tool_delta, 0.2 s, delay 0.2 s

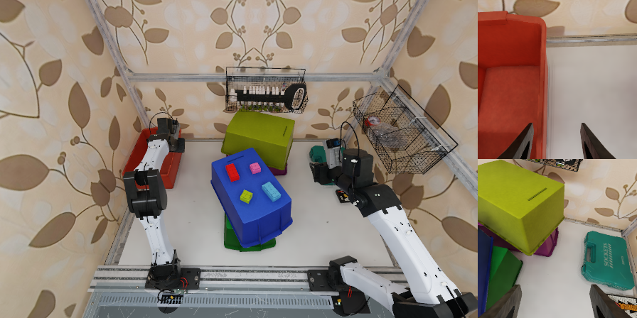R 291 568 457, -14 49 86, 98 -7 20, 69. L -309 721 696, -3 77 64, 100 5 -1, 48. Camera 888, -1 76 65, 100 1 0

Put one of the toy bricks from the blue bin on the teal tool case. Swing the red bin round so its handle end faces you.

R500380447527480489499 L495483510504489502499
